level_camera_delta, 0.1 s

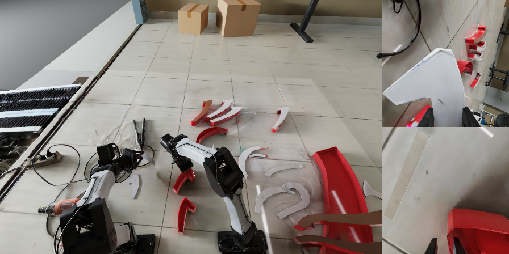R -21 803 447, 17 97 16, 53 5 -85, 17. L -236 710 458, 48 52 70, 26 -85 46, 29. Camera 854, 1 74 67, 100 -1 0

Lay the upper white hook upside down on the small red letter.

R498458490501506525541 L500500500500500500496
